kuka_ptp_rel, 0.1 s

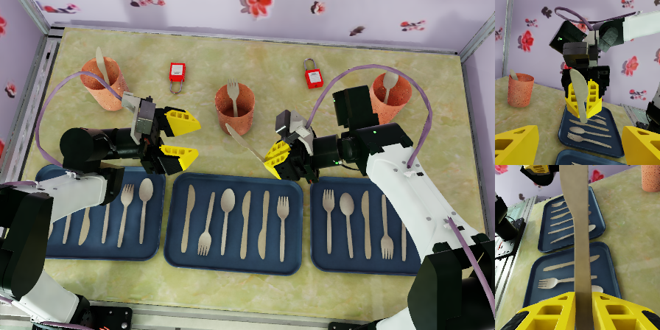R joints 18 101 76 -43 -63 -47, 319 -59 188, -8 90 -43, 95 -5 -30, 11. L joints -11 104 43 87 74 -38, 332 87 242, 9 -99 12, -97 -6 24, 58. Camera 57 -23 879, 34 1 -94, 7 -100 1

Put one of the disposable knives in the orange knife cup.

R: PTP_REL {A1 0.56, A2 0.80, A3 0.97, A4 -0.13, A5 0.08, A6 -0.03}
R: GRIP(0.0)
L: PTP_REL {A1 -0.04, A2 0.08, A3 -0.04, A4 -0.01, A5 -0.05, A6 0.05}
L: GRIP(57.0)
